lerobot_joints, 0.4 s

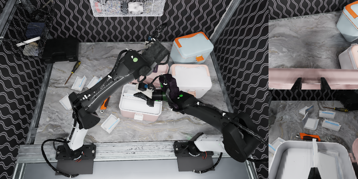R joints 35 77 40 5 -37 -27, 244 -10 170, 21 88 -42, 98 -18 9, 1. L joints -55 120 136 -68 -30 -33, 363 -60 294, 71 -13 -69, -19 -98 -1, 31. Camera -99 17 897, 46 -2 -89, -3 -100 1
{"right_j1.pos": 35.3, "right_j2.pos": 76.6, "right_j3.pos": 40.1, "right_j4.pos": 4.6, "right_j5.pos": -36.7, "right_j6.pos": -27.0, "right_grip.pos": 1, "left_j1.pos": -54.5, "left_j2.pos": 120.2, "left_j3.pos": 135.6, "left_j4.pos": -68.2, "left_j5.pos": -30.3, "left_j6.pos": -33.4, "left_grip.pos": 32}

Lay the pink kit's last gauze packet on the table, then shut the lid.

{"right_j1.pos": 47.1, "right_j2.pos": 62.5, "right_j3.pos": 39.8, "right_j4.pos": -2.2, "right_j5.pos": -19.1, "right_j6.pos": -34.5, "right_grip.pos": 0, "left_j1.pos": -54.5, "left_j2.pos": 120.2, "left_j3.pos": 135.6, "left_j4.pos": -68.2, "left_j5.pos": -30.3, "left_j6.pos": -33.4, "left_grip.pos": 28}
